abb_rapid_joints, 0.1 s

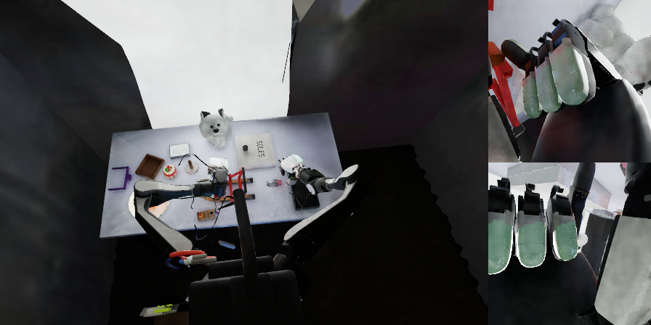R joints -67 -47 52 -160 -40 118, 387 -237 45, -14 55 -82, -97 -26 -1, 35, tips 30 97 69, 35 39 76, 15 70 -3, 30 67 -19, 44 66 -31. L joints 23 -82 49 -99 -70 147, 403 73 62, -7 1 -100, 100 3 -7, 14, tips 9 -93 84, 7 -53 87, 16 -80 19, 36 -79 13, 54 -79 7. Camera -182 -5 1281, 48 -3 -88, -9 -100 -1
T_ROB_R: MoveAbsJ [-67.2,-46.7,51.7,-160.3,-39.8,118.1], vmax, fine, tool0;
T_ROB_R: g_MoveTo 34.9;
T_ROB_R: Set_thumb [30.2,96.6,68.8];
T_ROB_R: Set_index [34.8,39.3,76.3];
T_ROB_R: Set_middle [14.7,69.7,-3.3];
T_ROB_R: Set_ring [29.8,66.9,-18.7];
T_ROB_R: Set_little [44.0,66.2,-31.4];
T_ROB_L: MoveAbsJ [23.1,-82.4,48.9,-99.4,-69.9,147.5], vmax, fine, tool0;
T_ROB_L: g_MoveTo 13.6;
T_ROB_L: Set_thumb [8.8,-92.9,84.0];
T_ROB_L: Set_index [6.9,-52.9,86.9];
T_ROB_L: Set_middle [16.0,-79.5,19.4];
T_ROB_L: Set_ring [36.0,-78.9,13.2];
T_ROB_L: Set_little [54.0,-79.5,7.3];

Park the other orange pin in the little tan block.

T_ROB_R: g_MoveTo 40.0;
T_ROB_R: Set_thumb [30.3,95.8,68.7];
T_ROB_R: Set_index [34.8,39.7,76.2];
T_ROB_L: MoveAbsJ [21.9,-81.8,48.1,-100.0,-70.5,148.2], vmax, fine, tool0;
T_ROB_L: g_MoveTo 0.0;
T_ROB_L: Set_thumb [8.8,-93.0,84.0];
